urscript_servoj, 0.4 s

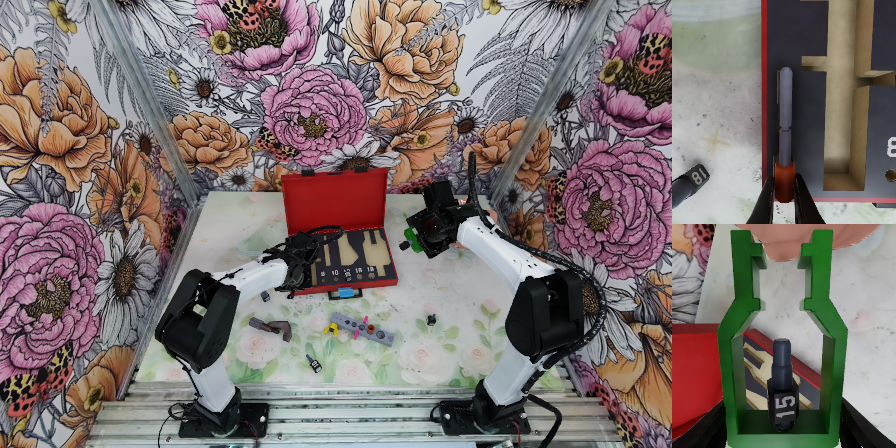R joints 15 101 85 -45 3 74, 424 -199 167, 48 8 -87, -75 -48 -46, 76. L joints -27 100 62 -33 -12 -32, 345 163 55, 37 4 -93, 10 -99 -1, 13. Camera -137 54 881, 65 -1 -76, -1 -100 1
servoj([0.2691, 1.7574, 1.4876, -0.7920, 0.0445, 1.2900]) # right
rq_move(44) # right
servoj([-0.4796, 1.7498, 1.0754, -0.5785, -0.2101, -0.5611]) # left
rq_move(218) # left

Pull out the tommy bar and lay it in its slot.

rq_move(159) # right
servoj([-0.4783, 1.7548, 1.0618, -0.5623, -0.2090, -0.5608]) # left
rq_move(255) # left
